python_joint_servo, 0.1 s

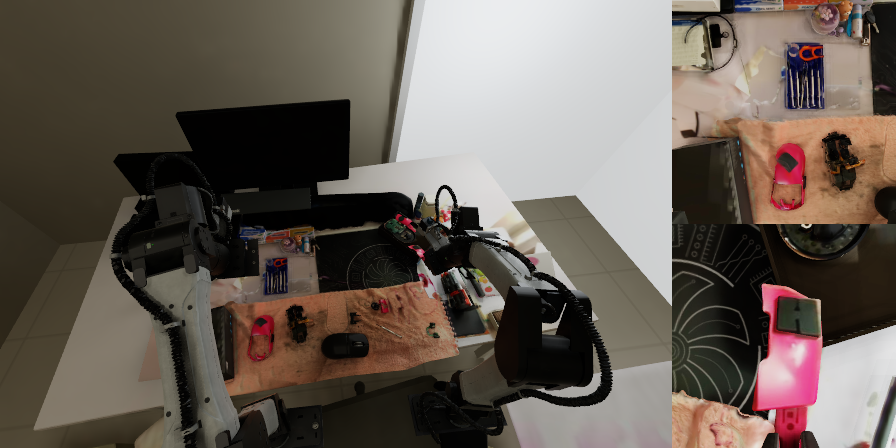R joints -10 91 59 -37 -14 -28, 352 -231 79, 39 18 -90, 35 -94 -3, 11. L joints 13 77 98 -84 6 12, 270 258 299, 46 1 -89, 0 -100 -1, 94. Camera -49 63 804, 62 -4 -79, -9 -100 -2
right.servo_j([-0.176, 1.585, 1.029, -0.639, -0.244, -0.480])
right.gripper.move(0.011)
left.servo_j([0.234, 1.338, 1.707, -1.475, 0.098, 0.210])
left.gripper.move(0.094)

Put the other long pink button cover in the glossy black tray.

right.servo_j([-0.236, 1.796, 1.317, -0.713, -0.348, -0.689])
right.gripper.move(0.000)
